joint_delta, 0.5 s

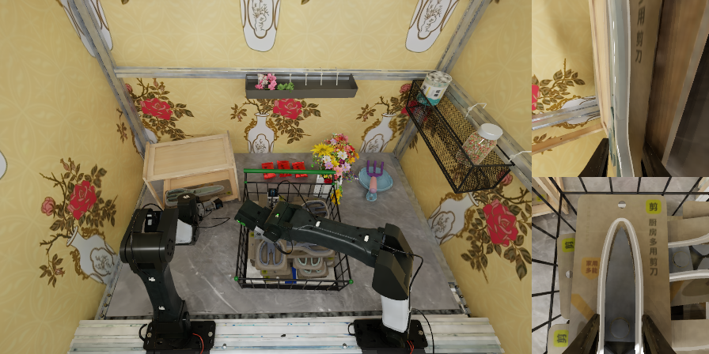R joints 62 112 98 -60 30 59, 280 36 151, 55 -2 -83, -4 -100 0, 38. L joints 0 110 38 45 -11 84, 457 343 45, 87 20 -44, -43 -9 -90, 27. Camera -127 57 884, 64 0 -77, -1 -100 0

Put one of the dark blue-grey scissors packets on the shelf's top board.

R488522628372478477462 L510451619188530479501
